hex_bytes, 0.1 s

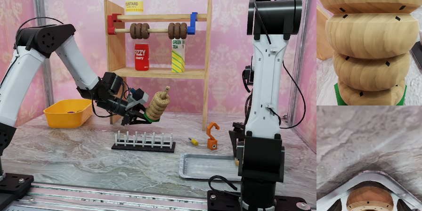R 252 332 701, -20 96 -17, 65 0 -76, 64. L -33 293 937, 92 40 3, -19 51 -84, 20. Camera 358, 0 25 97, 100 0 0

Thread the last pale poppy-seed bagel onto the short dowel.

7F97FF800800800800553800800800800800800EB2
